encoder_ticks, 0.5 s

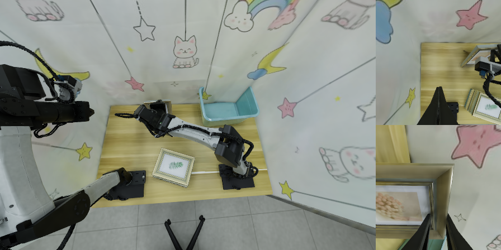R joints 62 124 101 -25 49 -51, 370 104 168, 88 2 -48, 48 2 88, 26. L joints 13 76 96 -84 8 12, 269 347 300, 45 -4 -89, -2 -100 3, 0. Camera 46 -1 722, 33 -6 -94, -7 -100 4
2750,3456,3202,1761,2609,1470,26,2195,2914,3139,1089,2140,2183,0

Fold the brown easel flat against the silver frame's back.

2754,3372,3193,1691,2579,1465,0,2173,2800,3003,1170,2363,2304,1
